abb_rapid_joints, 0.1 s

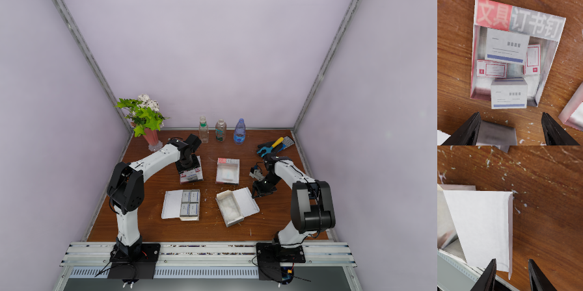R joints 5 93 58 -63 -21 -19, 234 -234 76, -14 34 -93, 33 -87 -37, 37. L joints -31 113 92 -58 -8 -53, 372 108 105, 23 2 -97, 36 -93 7, 64. Camera -120 -47 889, 64 0 -77, 0 -100 0
T_ROB_R: MoveAbsJ [5.1,92.9,58.0,-62.8,-21.2,-19.0], vmax, fine, tool0;
T_ROB_R: g_MoveTo 36.9;
T_ROB_L: MoveAbsJ [-31.3,113.3,92.3,-57.7,-7.9,-52.5], vmax, fine, tool0;
T_ROB_L: g_MoveTo 64.0;

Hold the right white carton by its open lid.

T_ROB_R: MoveAbsJ [6.5,94.6,56.7,-59.1,-21.6,-17.7], vmax, fine, tool0;
T_ROB_R: g_MoveTo 36.1;
T_ROB_L: g_MoveTo 64.5;
